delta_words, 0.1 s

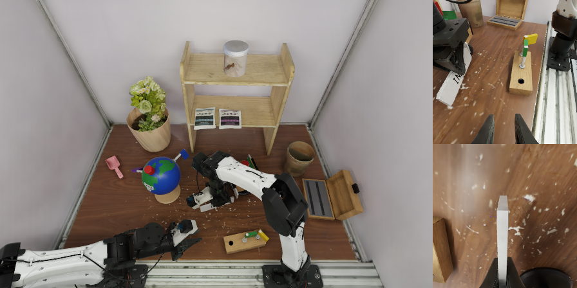R 4 808 363, 2 99 -11, -32 11 94, 6. L -68 763 226, 85 43 31, 34 1 -94, 25. Camera 883, 0 77 64, 100 0 0

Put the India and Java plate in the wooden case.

R right 16 up 28 near 21 tipnear 5 cw 13 tipright 2 close 6 L right 0 open 1
